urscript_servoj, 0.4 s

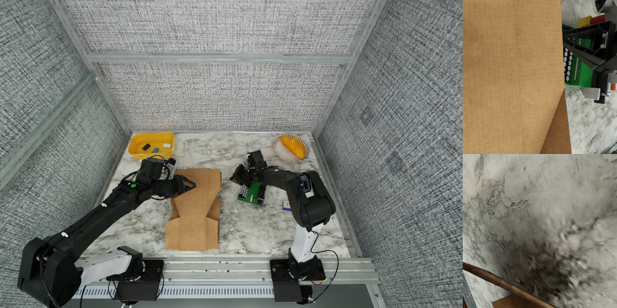R joints 21 105 59 -6 -32 58, 373 -62 74, 29 68 -68, -30 -61 -74, 0. L joints -21 68 47 -26 30 -40, 267 109 181, 37 -68 -63, -5 -70 72, 37. Camera -125 -52 873, 63 -1 -78, 0 -100 0
servoj([0.3713, 1.8381, 1.0312, -0.1004, -0.5562, 1.0119]) # right
rq_move(255) # right
servoj([-0.3659, 1.1799, 0.8177, -0.4517, 0.5235, -0.7017]) # left
rq_move(154) # left

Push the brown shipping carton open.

servoj([0.3821, 1.8168, 1.0353, -0.0754, -0.5681, 1.0238]) # right
servoj([-0.0300, 1.1609, 0.7194, -0.2777, 0.8636, -0.6111]) # left
rq_move(151) # left
